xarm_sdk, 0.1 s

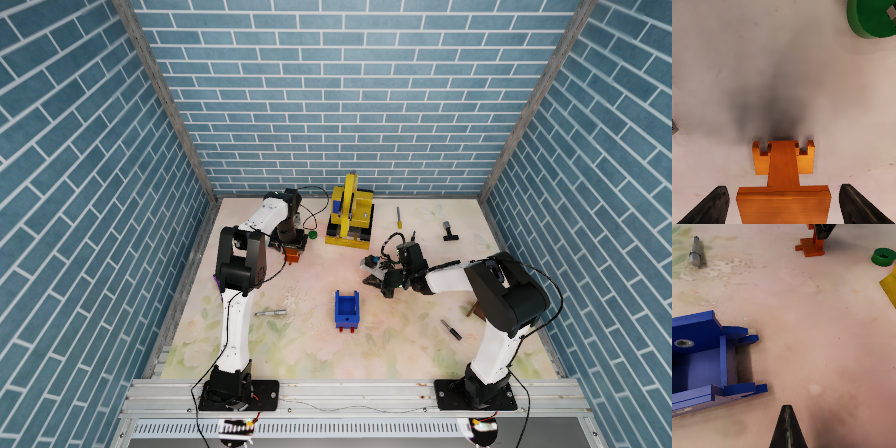R 316 -45 46, 20 79 -58, 97 -25 -1, 0. L 439 214 47, 0 0 -100, -14 -99 0, 77. Camera -130 62 874, 64 -1 -77, 0 -100 1
right.set_servo_cartesian([315.8, -44.5, 45.9, -179.3, -54.4, 75.0])
right.set_gripper_position(0)
left.set_servo_cartesian([439.3, 214.2, 46.8, 179.9, -0.1, -8.3])
left.set_gripper_position(714)

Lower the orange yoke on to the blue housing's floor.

right.set_servo_cartesian([315.7, -44.4, 46.0, -179.2, -54.4, 74.9])
left.set_servo_cartesian([439.2, 214.2, 46.7, 179.9, -0.1, -8.3])
left.set_gripper_position(680)
